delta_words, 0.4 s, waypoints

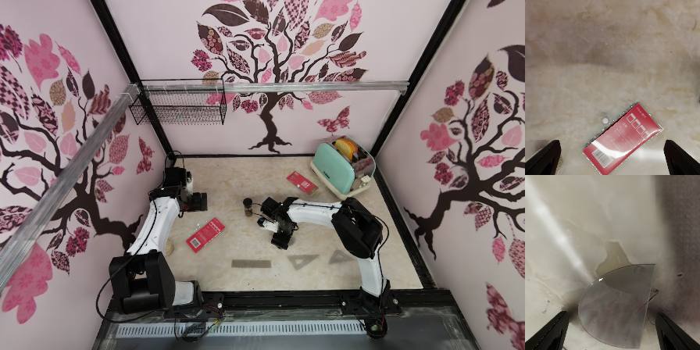R 84 867 373, 1 100 -1, 41 0 91, 77. L -282 716 451, -4 89 45, 100 -1 10, 92. Camera 881, 0 76 64, 100 1 0

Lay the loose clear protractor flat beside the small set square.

R right 3 down 5 near 3 ccw 1 close 10 L left 1 up 1 tipaway 0 open 1
